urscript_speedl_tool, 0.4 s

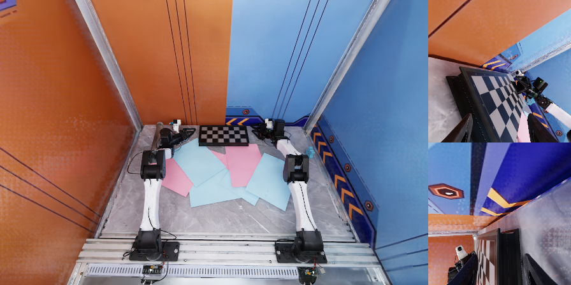R 257 826 839, -72 26 65, 32 95 -3, 50. L -133 798 785, 82 0 57, 30 -84 -44, 60. Camera 873, 0 76 65, 100 0 0

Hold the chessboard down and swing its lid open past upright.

speedl(in_tool([-0.018, -0.019, 0.026, 0.01, 0.01, 0.00]), a=5) # right
rq_move(118) # right
speedl(in_tool([0.000, 0.000, 0.000, 0.00, 0.00, 0.00]), a=5) # left
rq_move(90) # left
